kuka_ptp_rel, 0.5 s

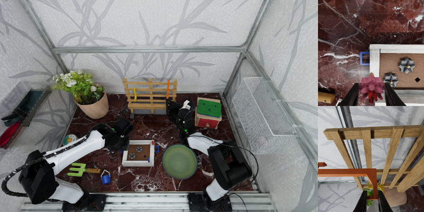R joints 24 93 46 45 0 91, 447 -109 249, 92 40 -1, -2 2 -100, 14. L joints -38 86 62 -55 -10 -39, 251 141 114, 27 2 -96, 2 -100 -2, 37. Camera -111 -71 898, 63 1 -78, 0 -100 -1

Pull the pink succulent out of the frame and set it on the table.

R: PTP_REL {A1 0.02, A2 -0.28, A3 0.03, A4 -0.62, A5 0.21, A6 0.00}
R: GRIP(0.0)
L: PTP_REL {A1 9.89, A2 -9.29, A3 -13.03, A4 14.05, A5 -0.96, A6 11.19}
L: GRIP(0.0)
